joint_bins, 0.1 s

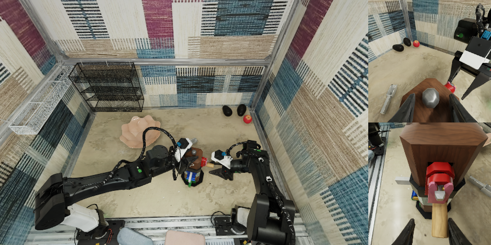R joints -12 69 46 -65 -60 -88, 209 -202 156, 19 84 -51, 97 -23 -2, 43. L joints -62 85 57 11 -2 0, 233 -108 247, 48 -83 -28, -86 -50 0, 44. Camera -132 -73 893, 64 -1 -77, -3 -100 -1

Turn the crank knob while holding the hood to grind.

129 128 128 129 129 128 121 128 128 128 128 128 128 120
